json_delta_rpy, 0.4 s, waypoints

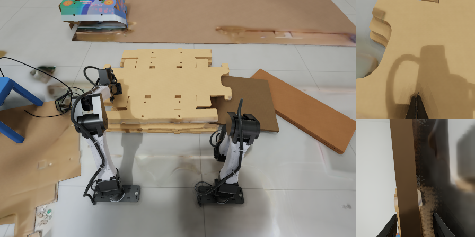R 364 -336 40, 85 -47 -24, -22 11 -97, 44. L 565 337 69, 70 13 -71, 19 -98 0, 0. Camera -158 -32 867, 55 -1 -84, 1 -100 1

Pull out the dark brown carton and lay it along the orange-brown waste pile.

{"right": {"position": {"x": 2.8, "y": -1.7, "z": 5.0}, "rotation": {"roll": 0.0, "pitch": -1.3, "yaw": -1.1}, "grip": 0.49}, "left": {"position": {"x": -2.7, "y": 1.2, "z": -9.9}, "rotation": {"roll": -0.1, "pitch": 1.3, "yaw": 0.2}}}
